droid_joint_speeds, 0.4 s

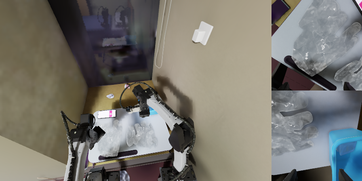R joints 30 110 107 -79 2 -62, 345 -43 189, 15 3 -99, 99 3 15, 57. L joints 7 59 57 -73 2 -42, 194 247 179, 27 0 -96, 71 -67 20, 71. Camera -56 29 877, 66 -4 -75, -6 -100 0

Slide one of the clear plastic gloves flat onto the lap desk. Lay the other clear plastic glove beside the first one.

[-0.79, -0.79, -0.08, -0.19, -0.07, 1.16, 0.03, 0.15, 0.52, 1.22, -0.25, 0.14, 1.29, 0.00]
